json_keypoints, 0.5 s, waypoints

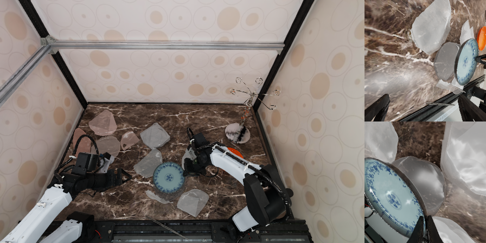R 223 -95 83, -6 49 -87, 8 -86 -50, 4. L 180 183 116, 30 -56 -78, 6 -80 60, 94. Camera -114 -64 893, 63 -2 -78, 0 -100 2
{"right": {"points": [230.2, -153.9, 187.6, 222.5, -84.3, 89.4, 224.4, -104.9, 77.5]}, "left": {"points": [143.8, 249.8, 209.1, 182.9, 137.3, 150.2, 176.5, 228.6, 82.1]}}

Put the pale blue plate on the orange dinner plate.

{"right": {"points": [203.2, -220.2, 255.9, 199.0, -152.2, 156.5, 200.2, -169.6, 146.6]}, "left": {"points": [143.8, 249.8, 209.1, 183.1, 137.1, 150.3, 176.5, 229.3, 81.8]}}
